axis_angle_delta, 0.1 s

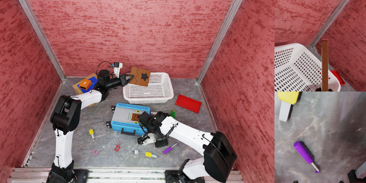R 164 -185 104, 8 -23 -97, 98 17 4, 39. L 520 -14 247, 50 -87 -3, -70 -42 58, 5. Camera -135 -45 882, 64 -1 -77, 1 -100 1

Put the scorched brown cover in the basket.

right position: -1.2 -0.9 0.0; rotation: 0.00 0.04 1.00 10.4; gripper: 3.9
left position: 2.6 -1.9 -3.5; rotation: 0.87 0.44 0.21 10.0; gripper: 0.0
